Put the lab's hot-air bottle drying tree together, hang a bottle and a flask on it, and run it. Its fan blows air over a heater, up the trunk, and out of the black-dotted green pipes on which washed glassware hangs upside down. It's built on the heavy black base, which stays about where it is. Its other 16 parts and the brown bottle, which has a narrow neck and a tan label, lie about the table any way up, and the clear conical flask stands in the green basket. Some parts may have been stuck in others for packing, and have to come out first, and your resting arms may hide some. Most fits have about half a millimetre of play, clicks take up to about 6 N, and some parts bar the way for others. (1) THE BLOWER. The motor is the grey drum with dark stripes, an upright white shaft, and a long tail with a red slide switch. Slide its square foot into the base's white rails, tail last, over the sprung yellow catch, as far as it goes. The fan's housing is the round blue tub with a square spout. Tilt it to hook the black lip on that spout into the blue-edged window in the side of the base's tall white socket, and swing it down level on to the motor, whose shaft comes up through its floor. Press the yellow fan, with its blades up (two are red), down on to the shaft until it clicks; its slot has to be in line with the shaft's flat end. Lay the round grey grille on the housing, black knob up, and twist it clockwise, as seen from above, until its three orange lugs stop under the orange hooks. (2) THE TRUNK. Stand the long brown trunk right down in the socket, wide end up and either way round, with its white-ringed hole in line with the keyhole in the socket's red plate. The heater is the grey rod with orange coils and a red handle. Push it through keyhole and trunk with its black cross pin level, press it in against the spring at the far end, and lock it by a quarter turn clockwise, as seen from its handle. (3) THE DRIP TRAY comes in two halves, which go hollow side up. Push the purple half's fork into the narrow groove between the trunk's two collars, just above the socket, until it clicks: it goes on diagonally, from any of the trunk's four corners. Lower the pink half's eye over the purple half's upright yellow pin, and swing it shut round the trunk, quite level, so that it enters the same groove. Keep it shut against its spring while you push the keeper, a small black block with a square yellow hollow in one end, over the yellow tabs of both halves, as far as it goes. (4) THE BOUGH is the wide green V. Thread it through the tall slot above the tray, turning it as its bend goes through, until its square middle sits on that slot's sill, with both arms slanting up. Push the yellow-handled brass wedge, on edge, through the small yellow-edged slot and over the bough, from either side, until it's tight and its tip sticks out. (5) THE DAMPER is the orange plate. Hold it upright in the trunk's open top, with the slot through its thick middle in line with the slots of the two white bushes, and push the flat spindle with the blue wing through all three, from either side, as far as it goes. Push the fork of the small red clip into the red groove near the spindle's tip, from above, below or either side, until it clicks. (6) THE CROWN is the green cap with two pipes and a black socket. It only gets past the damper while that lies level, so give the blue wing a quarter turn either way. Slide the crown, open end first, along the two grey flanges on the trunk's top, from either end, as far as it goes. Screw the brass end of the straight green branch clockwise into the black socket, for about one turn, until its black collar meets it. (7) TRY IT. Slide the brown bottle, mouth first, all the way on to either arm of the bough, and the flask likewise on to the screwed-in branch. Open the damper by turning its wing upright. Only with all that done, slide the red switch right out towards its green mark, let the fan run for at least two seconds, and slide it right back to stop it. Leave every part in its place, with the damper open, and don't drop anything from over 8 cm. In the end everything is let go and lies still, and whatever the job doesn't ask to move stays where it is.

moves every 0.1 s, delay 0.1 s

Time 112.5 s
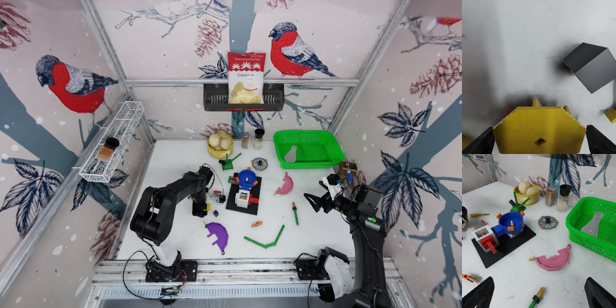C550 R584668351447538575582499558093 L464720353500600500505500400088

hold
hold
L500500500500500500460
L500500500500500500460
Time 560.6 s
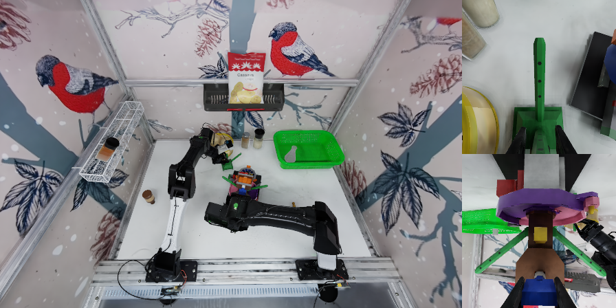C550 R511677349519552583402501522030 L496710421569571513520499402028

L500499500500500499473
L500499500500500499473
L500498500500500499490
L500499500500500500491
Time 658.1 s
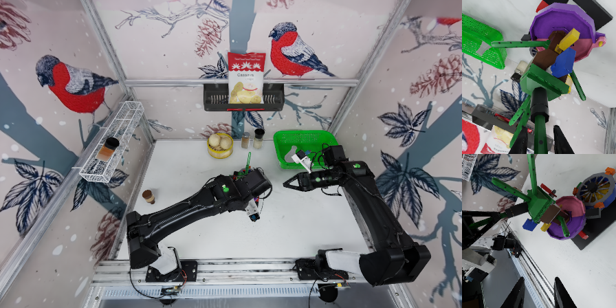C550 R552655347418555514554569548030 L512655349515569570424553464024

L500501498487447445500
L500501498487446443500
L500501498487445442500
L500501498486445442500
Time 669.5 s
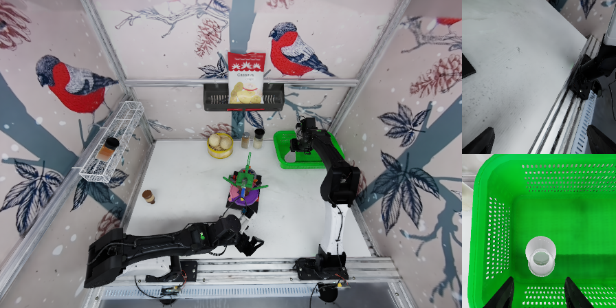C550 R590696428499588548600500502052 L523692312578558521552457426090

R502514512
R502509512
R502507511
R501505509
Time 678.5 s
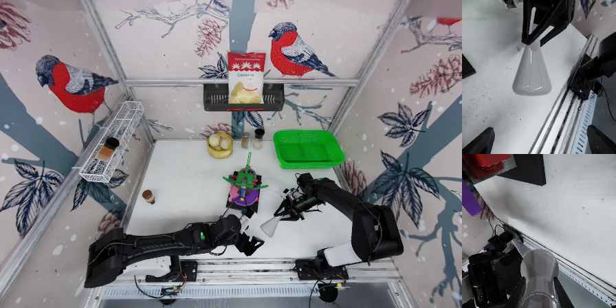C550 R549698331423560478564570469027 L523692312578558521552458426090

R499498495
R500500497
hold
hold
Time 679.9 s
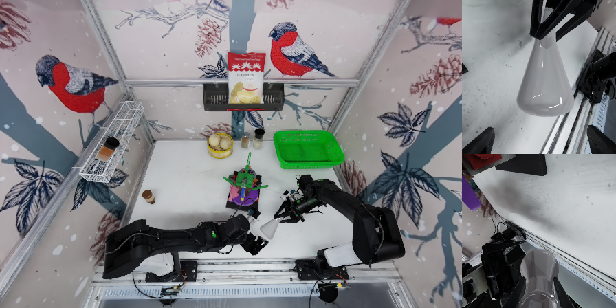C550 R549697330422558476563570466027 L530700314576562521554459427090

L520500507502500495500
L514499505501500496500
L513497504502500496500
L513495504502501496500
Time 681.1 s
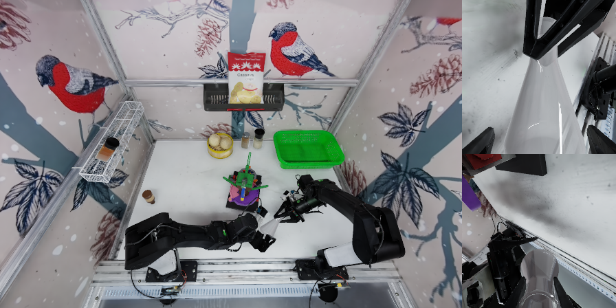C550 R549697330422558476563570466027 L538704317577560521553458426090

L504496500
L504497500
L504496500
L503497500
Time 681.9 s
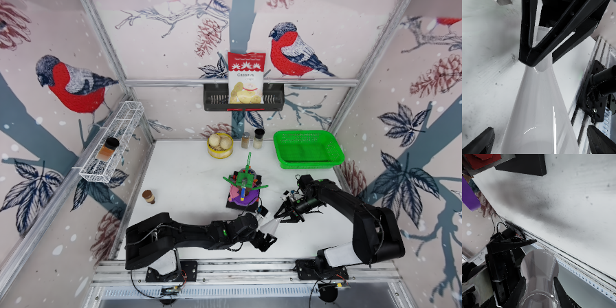C550 R549697330423559476563570466027 L539703317578558521552457426090

hold
hold
L500501499500500501460
L499501500500500501460
L499501500500499501460
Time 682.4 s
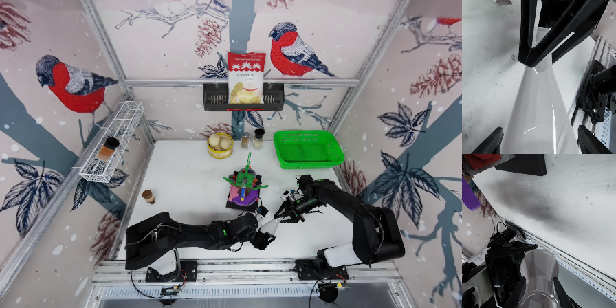C550 R549697329423559476563570466027 L539703317578559521552458426066

L499501500500499500460
L499501500500500500460
L499501501500500500460
hold
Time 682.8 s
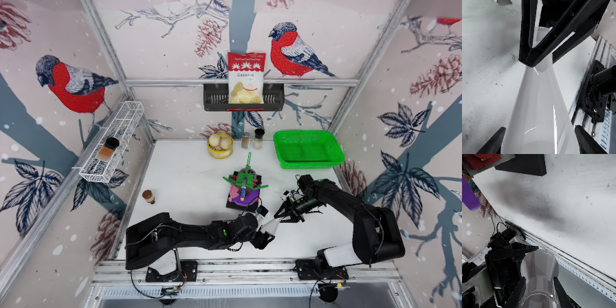C550 R549697329423559476563570466027 L539703317578559521552458426066

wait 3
R500500500501500500521
R500500500501499500521
R500500500501500500518
hold
hold
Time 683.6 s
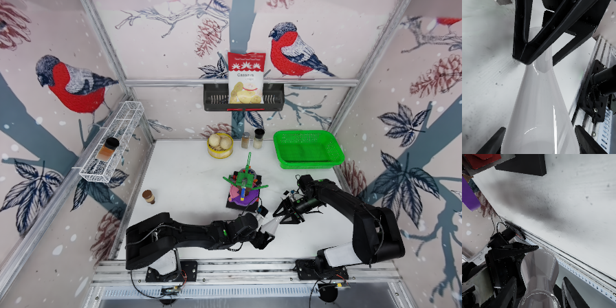C550 R549698330423559477563570467046 L538703317578559521552458426066

hold
hold
hold
hold
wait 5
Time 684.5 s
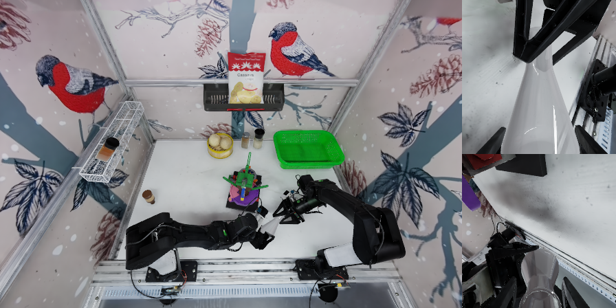C550 R549697330422559477563570467046 L538703317578559521552458426066

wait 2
R508493503
R517487506
R527478509
R532472511
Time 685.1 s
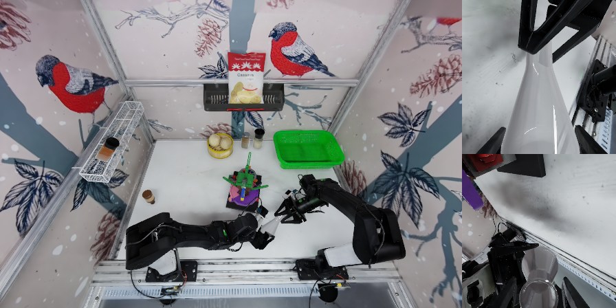C550 R554693333422559481562571466046 L538703317578559521552458426066

R524479504499496500500
R514480501505494501500
R505478502510493501500
R502472509517493502500 L495490487492498502490
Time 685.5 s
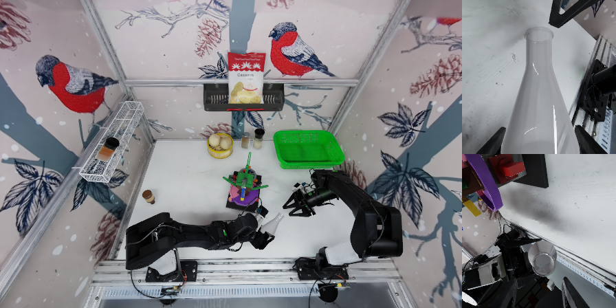C550 R559688336422560482562573472046 L538703317578559521552458426066

R500467514522493502500 L491480474484497504490
R499465514524493502500 L483467465477495505490
R498466513525493503500 L480457462473493505490
R497469511523493503500 L473460468473491506490
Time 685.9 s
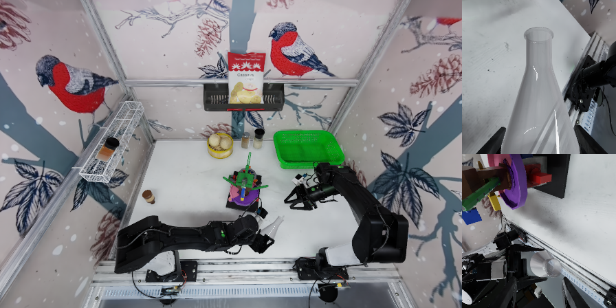C550 R559678340422562493563578494046 L535692308577562513554446435066

R496471509521493503500 L468470472474490509490
R495473509519493503500 L466480476476491510490
R495472510519493504500 L465480479478491510490
R493471510519493504500 L465475481478491508490
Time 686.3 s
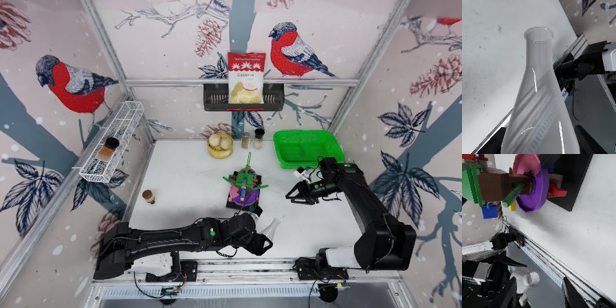C550 R559672343422563499562578510046 L528683302574568505561437452066

R492469510520492504500 L465469481479490507490
R491461511523492505500 L459459482477488505490
R490454512526492505500 L452453483475486504490
R490446512528492505500 L447449486474484503490
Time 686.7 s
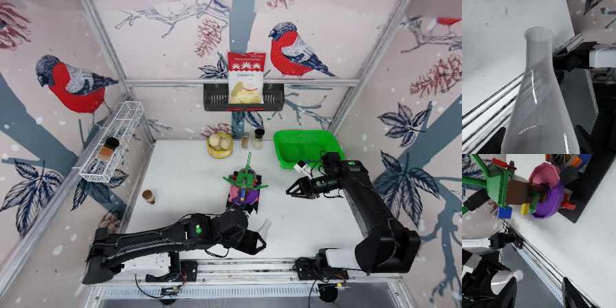C550 R558665345421562506561575525046 L520671297573568500564431468066

R490442510529492505500 L445448489473483502490
R492457507522494505500 L451456492475484502490
R494474503513495504500 L458465493477486502490
R495489501507496503500 L464471493479487501490
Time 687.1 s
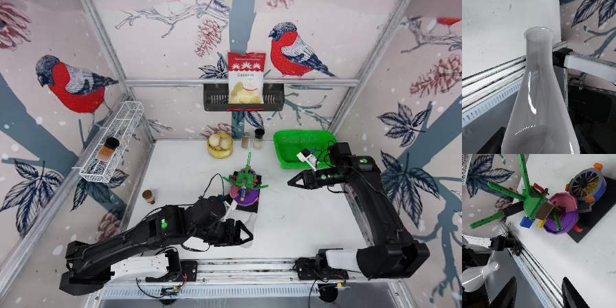C550 R557652347420558515558569543046 L507652297577563499563423492066

R496492503505497503500 L469470495480487499490
R496492503504497503500 L473464497481487497490
R496492503504497503500 L477465498483488496490
R496493503504497502500 L483464501482488495490
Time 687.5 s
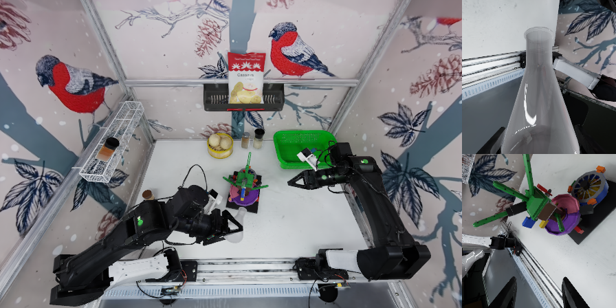C550 R556651347419556515556569546046 L500638299582558501557419514066

R497495503502498501500 L488465504481488495490
R498498503 L491469504483490495490
R500500502 L500471509481490496490
L506474513479490497490
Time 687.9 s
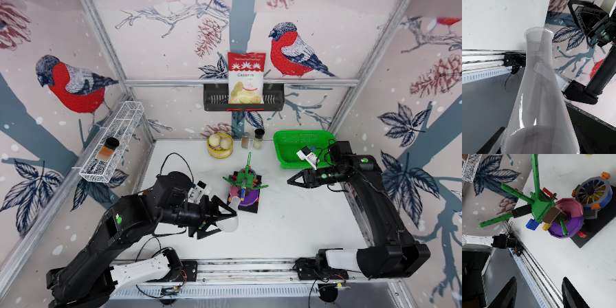C550 R556650348418556514555568548046 L499627303586552505548418531066

L507478513481491497490
L511483515480491498490
L512489514479492499490
L512488514480493499490
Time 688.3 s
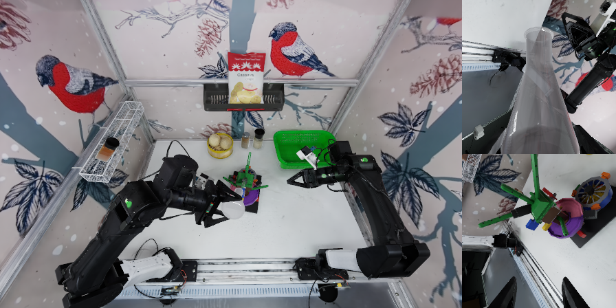C550 R556650348418556514555568548046 L504622310586551505544423547066

L506491507485495499490
L503498505488496500490
L500502503490498500490
L501504506491498500490
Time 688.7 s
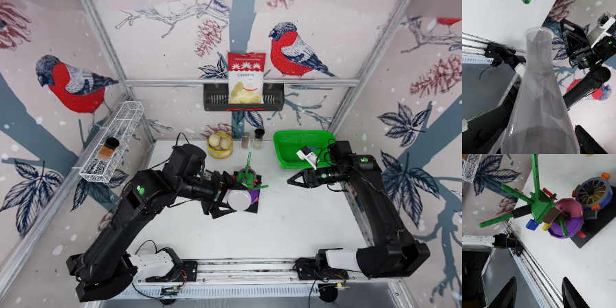C550 R556650348418556514555568548046 L507621315586551503540428557066

L501504504492499500490
L501505503494499500490
L501505502495500500490
L501506504496500500490
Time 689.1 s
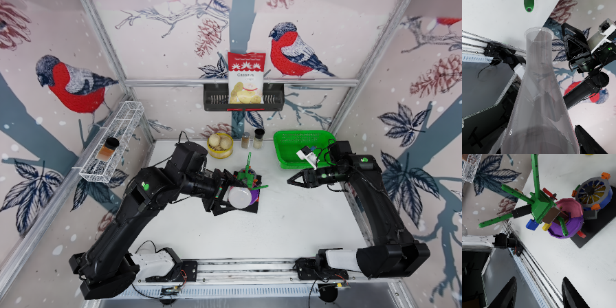C550 R556650348418556514555568548046 L507623316586552502540430559066

L501506505496500500490
L501507505497500500490
L501506503
L500504501
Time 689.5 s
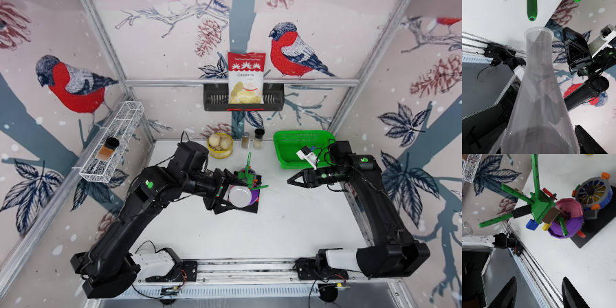C550 R556650348418556514555568548046 L508625318585552502540431561066

hold
hold
hold
hold
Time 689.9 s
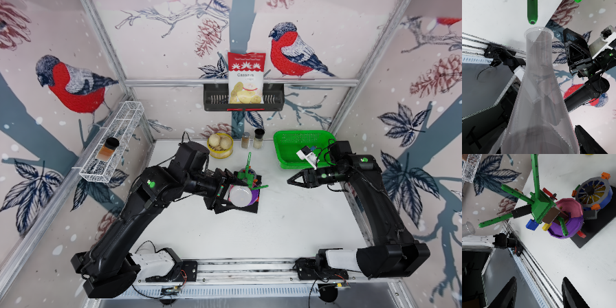C550 R556650348418556514555568548046 L508625319586551502540431561066

hold
hold
hold
hold
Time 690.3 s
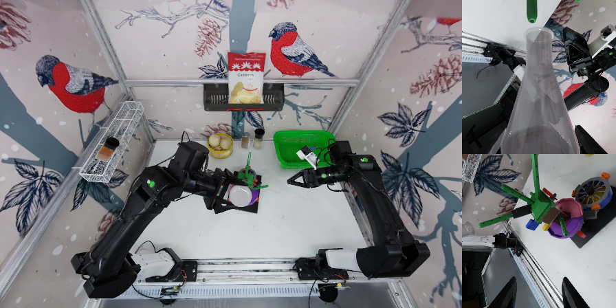C550 R556650348418556514555568548046 L508624318586551501540431561066

hold
hold
L498504501
L498506503
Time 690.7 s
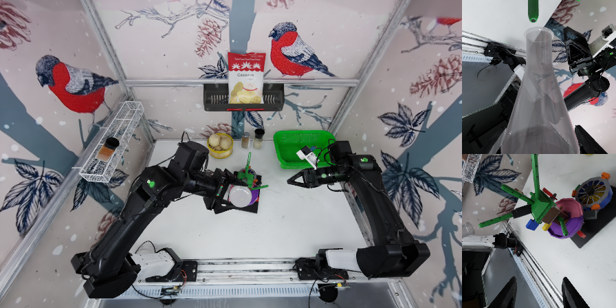C550 R556650348418556514555568548046 L508625318586551501540432561066

L498508505
L499508506
L501507507
L503505509
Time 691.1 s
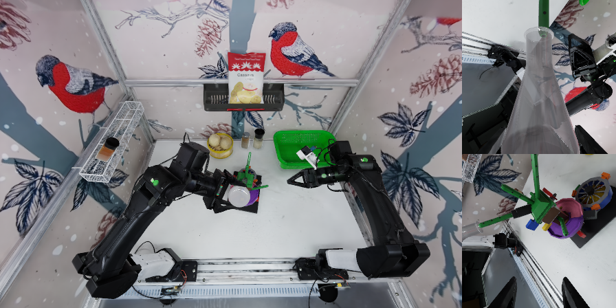C550 R556650348418556514555568548046 L507629320585553500541434563066

L504507512503501498490
L505509515502500498490
L506511517
L506512518
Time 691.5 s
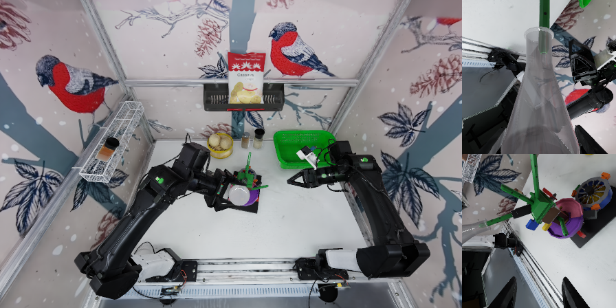C550 R556650348418556514555568548046 L508633324585552501540434563066

L506512517
L505510515
L505508512
L504506511
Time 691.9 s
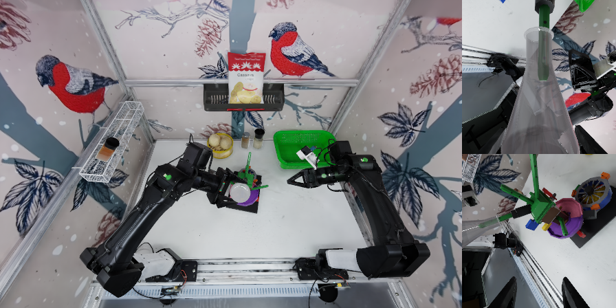C550 R556650348418556514555568548046 L509637328585552501540433563066

L504505510
L504505509
L504504508
L504504509
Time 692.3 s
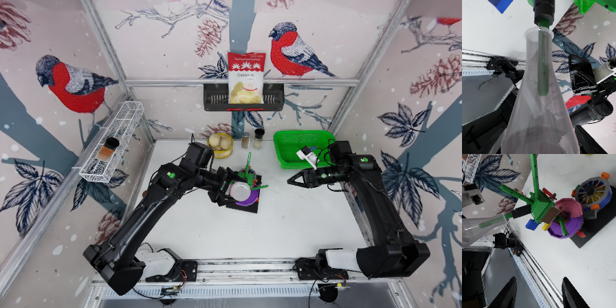C550 R556650348418556514555568548046 L509639331585552501540433563066

L503503508
L503502506
L503500504
L502499502
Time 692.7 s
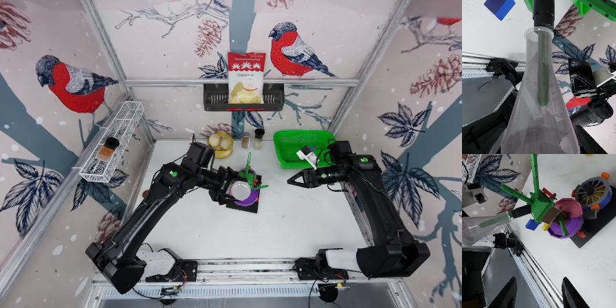C550 R556650348418556514555568548046 L510640332585552501540433563066

L502499502
L502499502
L502499502
L502499502
hold
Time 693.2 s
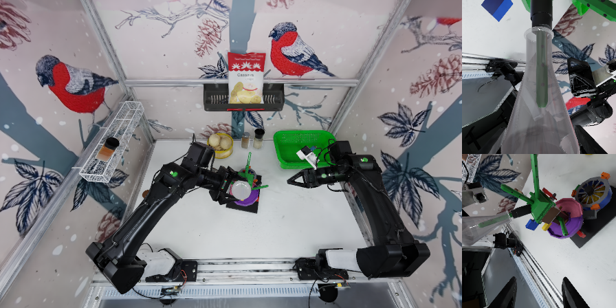C550 R556650348418556514555568548046 L510640332586552501540432562066

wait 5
L501500500
L501501501
L502502502
L502502502
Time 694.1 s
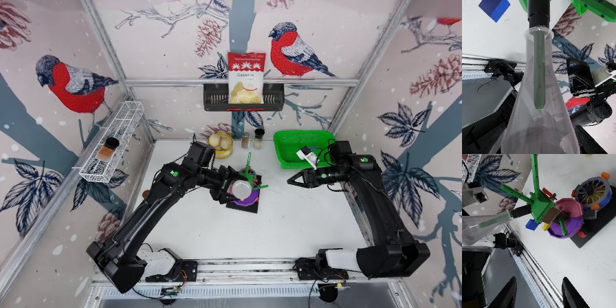C550 R556650348418556514555568548046 L510640333586551501540432562066

L502503503
L501504503
L501504503
L500503502
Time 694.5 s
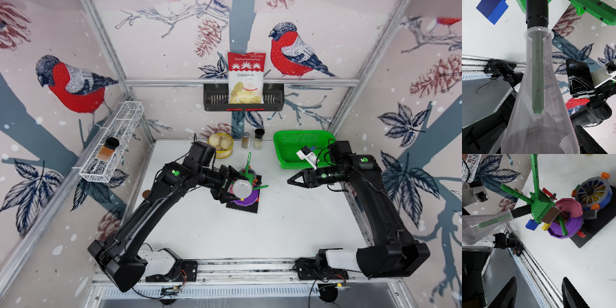C550 R556650348418556514555568548046 L511641333586551501540432562066

L500503502
L500503502
L500503502
L500503502
L500503502
L500503502
L500503501
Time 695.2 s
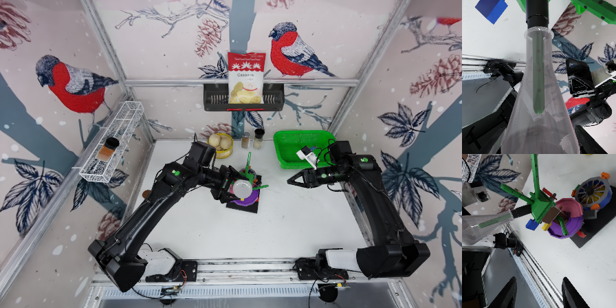C550 R556650348418556514555568548046 L511641333586551501539432561066

L499503501
L499503501
L499503501
L499503501
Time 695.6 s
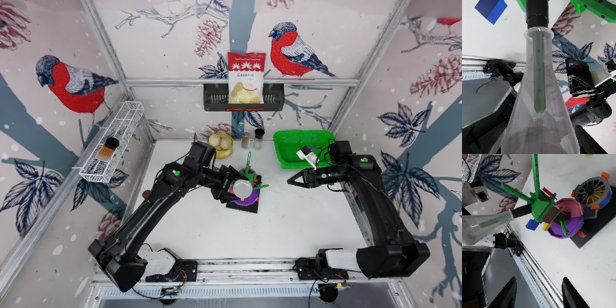C550 R556650348418556514555568548046 L511641334586550501539431561066

L499503501
L499503501
L499502500
L498502500
L498502500
L498502500
L498503500
L498503500
L498503499
L498503499
L498502499
L498502499
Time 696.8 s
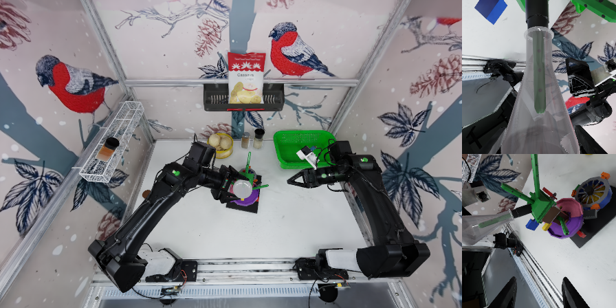C550 R556650348418556514555568548046 L511641333587550501540431561066

L499502500
L499502500
L499502500
L499502500
L499502500
L499502500
L499502500
L499502500
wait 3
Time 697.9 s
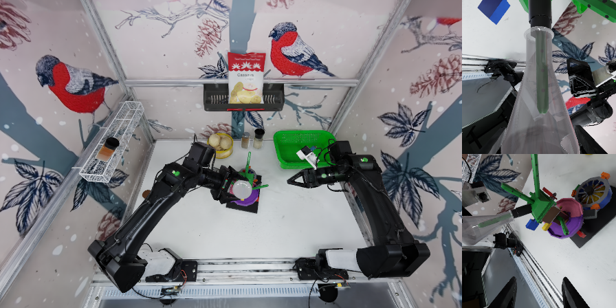C550 R556650348418556514555568548046 L511641333586551500540432561066

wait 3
L500500501
L500499502
hold
L500499502
L500499502
L500499503
L500499502
L500499502
L500499502
L500499502
L500499502
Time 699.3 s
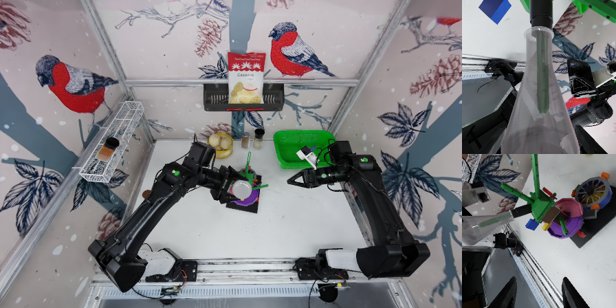C550 R556650348418556514555568548046 L511641333586551500540432562066

L500499502
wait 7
L500500500503500500490
L500501498504500500490
L500502496505500499490
L500503495507500499490
L500503494508500499490
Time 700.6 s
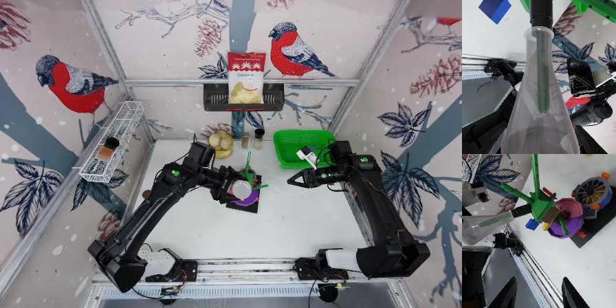C550 R556650348418556514555568548046 L510642333587550502539431560066

L501504494508500499490
L501504494508500499490
L501504494508501499490
L502503495507501499490
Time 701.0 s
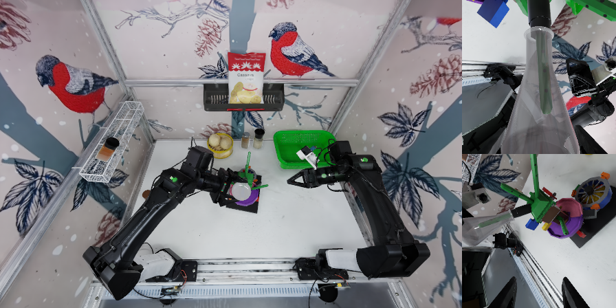C550 R556650348418556514555568548046 L510643332587549505538426556066

L502502495505501499490
L502501496504501500490
L502499494502502499490
L502498494
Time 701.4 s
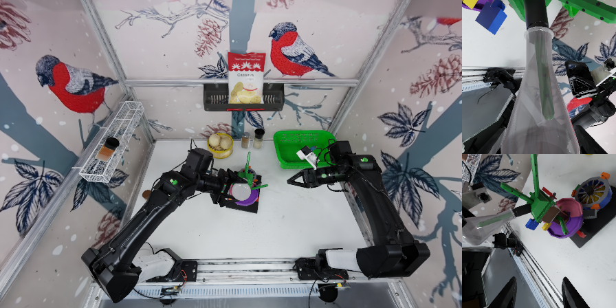C550 R556650348418556514555568548046 L510643333587549507538425555066

L502498494
L502497495
L502497495
L502497495
L502497495
L502497495
L502497496
L501497496
L501497496
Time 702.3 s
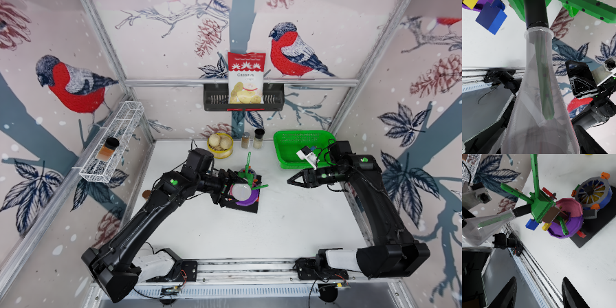C550 R556650348418556514555568548046 L510644333587549507538425554066

L501497496
L501497497
L500497497
L501497498
L501497498
L501497498
L501497498
L500497499
L501497499
L501497499
L500497499
L500497499
L500497499
L501497499
L501497499
L500497499
L501497500499500500490
L501497501498500500490
L501497502496500500490
L501497504495500501490
L501497505494500501490
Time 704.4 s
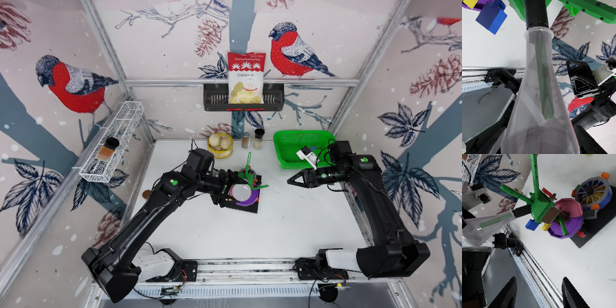C550 R556650348418556515555568548046 L510643333587550506539426555066

L501498505493500501490
L501499506494500501490
L501500506494500501490
L501501505495500501490
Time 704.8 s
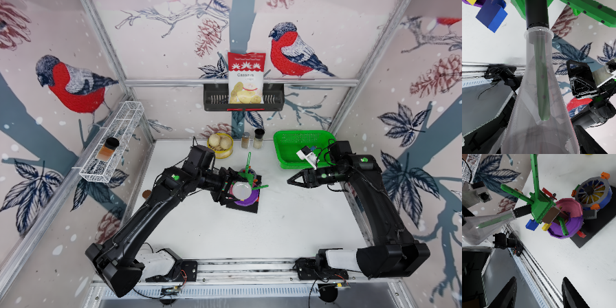C550 R556650348418556514555568548046 L511643334586550503539429558066

L501501504497500501490
L501501503
L500501503
L500501503
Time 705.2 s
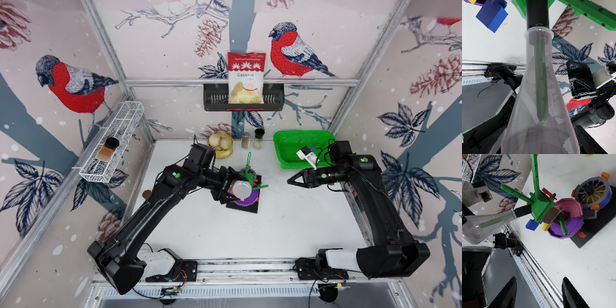C550 R556650348418556514555568548046 L511643334586550502539429559066

L500501503
L500501502
L500502502
L500502501
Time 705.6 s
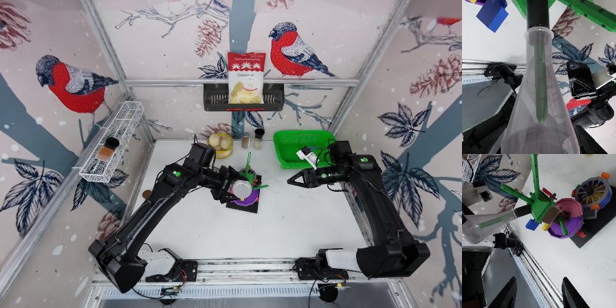C550 R556650348418556514555568548046 L511643334586551502540430560066

L500502501
L500502501
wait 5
L500501501499499501528
L500501501499499501528
L500501501499499501525
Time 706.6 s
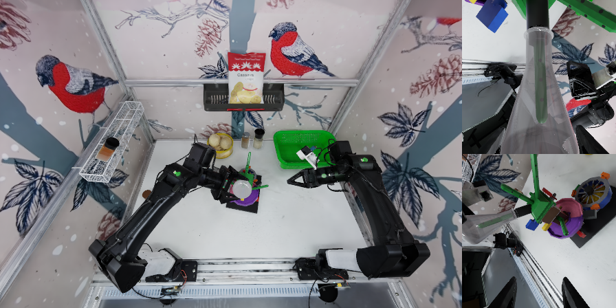C550 R556650348418556515555568548046 L511643335586551501540431560092

hold
L499498499
L499498498
L499498498
